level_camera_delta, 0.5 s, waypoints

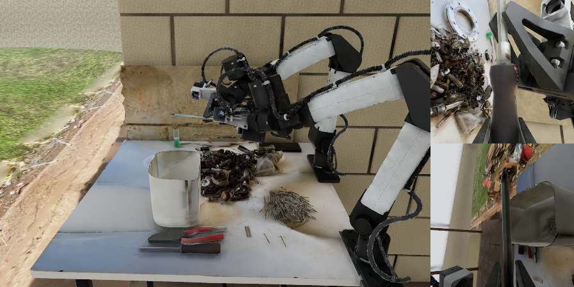R -23 309 946, -63 31 -71, -6 89 45, 14. L 72 324 932, -37 35 86, 15 -89 43, 26. Camera 546, 0 38 92, 100 0 0

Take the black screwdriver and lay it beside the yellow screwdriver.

R500501500500500500518 L500500498499499501474
